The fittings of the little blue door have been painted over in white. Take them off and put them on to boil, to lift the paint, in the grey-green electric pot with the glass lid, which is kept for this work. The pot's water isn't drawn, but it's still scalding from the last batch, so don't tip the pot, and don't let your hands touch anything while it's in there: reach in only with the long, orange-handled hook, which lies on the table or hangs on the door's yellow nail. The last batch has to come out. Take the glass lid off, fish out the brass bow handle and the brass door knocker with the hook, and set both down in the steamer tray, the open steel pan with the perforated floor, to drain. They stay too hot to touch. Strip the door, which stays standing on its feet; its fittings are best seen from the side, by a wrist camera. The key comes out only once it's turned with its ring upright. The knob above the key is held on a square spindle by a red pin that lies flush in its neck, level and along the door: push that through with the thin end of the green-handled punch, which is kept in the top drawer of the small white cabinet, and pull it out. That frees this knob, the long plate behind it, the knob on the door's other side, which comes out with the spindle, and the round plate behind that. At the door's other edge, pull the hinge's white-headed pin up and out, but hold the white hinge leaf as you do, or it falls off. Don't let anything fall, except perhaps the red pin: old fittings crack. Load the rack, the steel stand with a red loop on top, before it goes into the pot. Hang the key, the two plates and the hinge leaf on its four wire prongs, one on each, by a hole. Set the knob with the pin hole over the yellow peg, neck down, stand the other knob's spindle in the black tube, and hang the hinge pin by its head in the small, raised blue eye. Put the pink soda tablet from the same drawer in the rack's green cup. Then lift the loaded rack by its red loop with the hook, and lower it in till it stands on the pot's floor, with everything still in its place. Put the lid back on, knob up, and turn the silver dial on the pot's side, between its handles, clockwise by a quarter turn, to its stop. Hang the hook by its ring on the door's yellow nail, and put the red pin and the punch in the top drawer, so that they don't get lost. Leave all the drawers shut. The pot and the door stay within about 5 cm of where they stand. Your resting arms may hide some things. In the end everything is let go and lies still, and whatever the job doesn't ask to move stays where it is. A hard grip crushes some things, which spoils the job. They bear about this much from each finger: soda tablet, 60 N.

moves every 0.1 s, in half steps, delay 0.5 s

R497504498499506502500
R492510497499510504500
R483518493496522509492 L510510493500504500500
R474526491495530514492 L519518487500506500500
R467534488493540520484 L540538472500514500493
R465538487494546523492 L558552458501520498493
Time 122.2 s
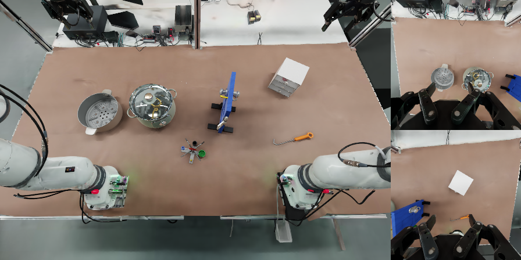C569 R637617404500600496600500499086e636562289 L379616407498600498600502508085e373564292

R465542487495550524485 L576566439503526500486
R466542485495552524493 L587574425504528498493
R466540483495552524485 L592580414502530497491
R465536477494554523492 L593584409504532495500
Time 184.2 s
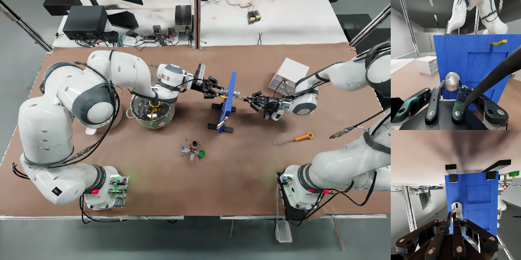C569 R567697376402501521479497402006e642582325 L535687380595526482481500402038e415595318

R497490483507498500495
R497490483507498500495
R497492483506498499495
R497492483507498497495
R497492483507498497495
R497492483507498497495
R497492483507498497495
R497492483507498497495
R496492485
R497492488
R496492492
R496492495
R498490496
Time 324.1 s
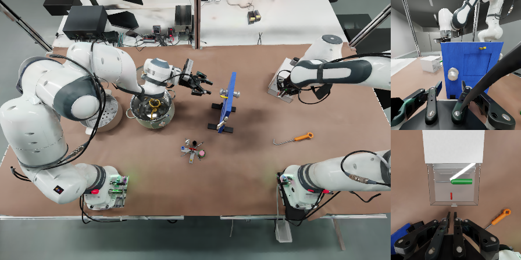C569 R620696380499600499587501451009e634561284 L519682383594527481481500402056e407588316

R542528582
R549522592
R551520596
R551520594
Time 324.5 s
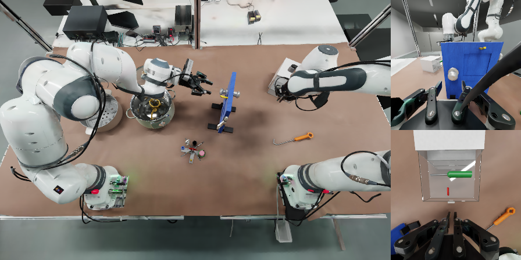C569 R619702376499600500587501450009e633561285 L519682383594527481481500402056e407588316

R550522591495500496500
R547522586494500498500
R541522579494500498500
R535522567494500498500
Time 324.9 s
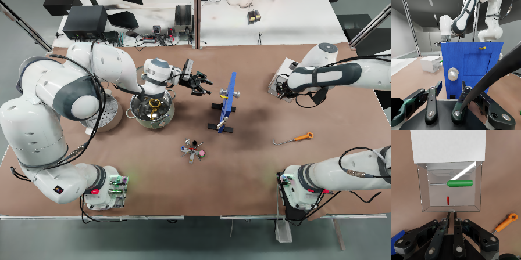C569 R623703383499600502586502449009e633563291 L519682383594527481481500402056e407588316

R528522557494500498500
R524522549494500498500
R519522538493500500500
R519522536493500500500
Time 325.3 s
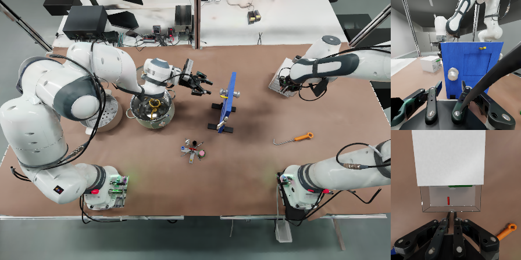C569 R630703394499600503586502449009e633565298 L519682383594527481481500402056e407588316

R520522534494500498500
R519522531494500498500
R519522531494500498500
R521522532494500498500
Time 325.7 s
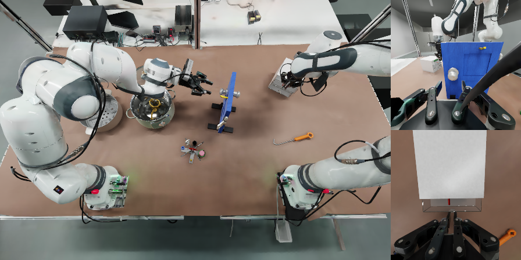C569 R633703400500600503586502449009e633567302 L519682383594527481481500402056e407588316

R519522531494500498500
R517522527494500498500
R515522523494502498500
R512522521494502498500
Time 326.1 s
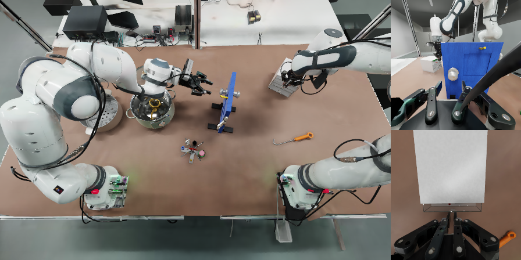C569 R634703402500600502586502449009e634568304 L519682383594527481481500402056e407588316

R512522518
R512522518
R510522517
R510522517
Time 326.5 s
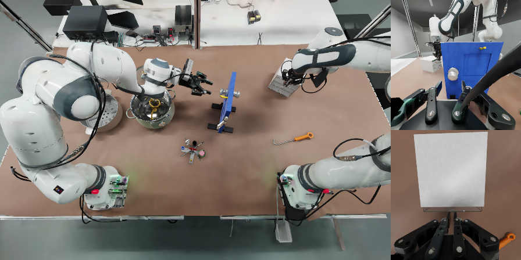C569 R635703404500600502586501450009e634568306 L519682383594527481481500402056e407588316

R510522517
R510522517
R510522517
R511522515
R509518511
R506510509
R504500505
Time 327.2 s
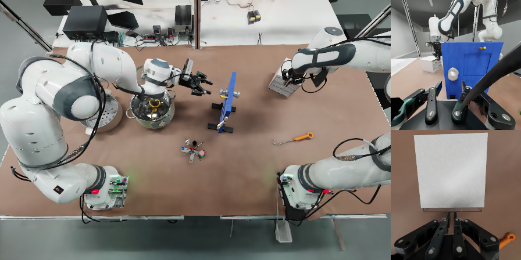C569 R635703405500600502586501450009e634569306 L519682383594527481481500402056e407588316

R502494501
R502492501
R502492501
R502492501
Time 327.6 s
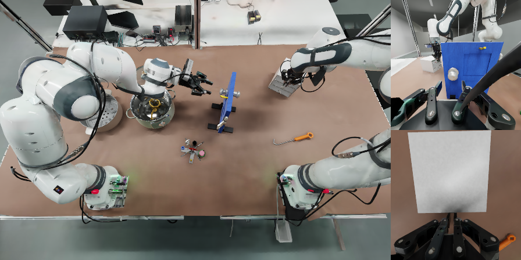C569 R636706406500600500586500449009e634570310 L519682383594527481481500402056e407588316

R502492501
R502492501
R502492501
R502492501
R502492501
R501494498
R501494498
R502496497
R502496497
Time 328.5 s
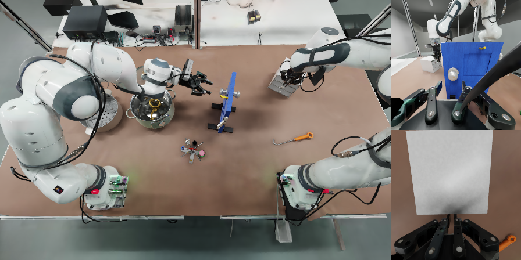C569 R636707407500600499586499449009e633571311 L519682383594527481481500402056e407588316

R502496497
R502496497
R502496497
R502496497
R502496497
R495492486
R489486475
R482462467
R479438458
R474416451
R472402447
R468416449504492505500
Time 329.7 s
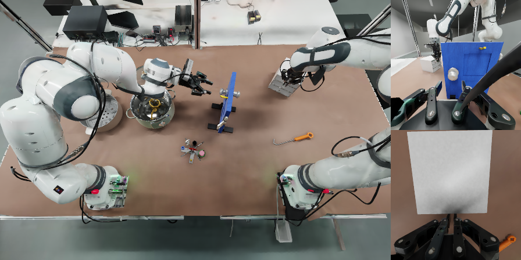C569 R637706407500600500586500449009e634571310 L519682383594527481481500402056e407588316

R465436450506486509500
R455468453509476519500
R442490453510470527500
R436502459511464533500
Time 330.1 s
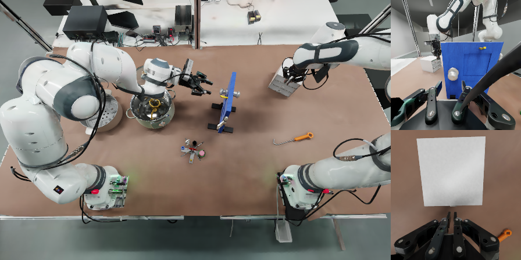C569 R635698405499600499586500448009e634568304 L519682383594527481481500402056e407588316

R434506465515462533500
R435506467518462533500
R436504469518462533500
R437502467521464532500
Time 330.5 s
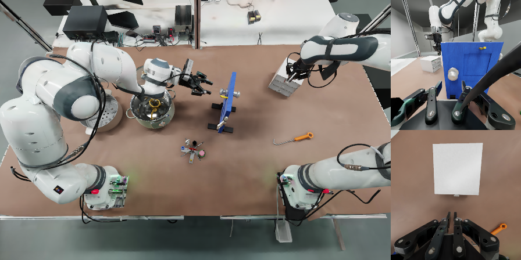C569 R630687400493600502589507454009e635563294 L519682383594527481481500402056e407588316

R437500467522464531500
R437498467524466532505
R437498464525466530505
R438498463527466532514
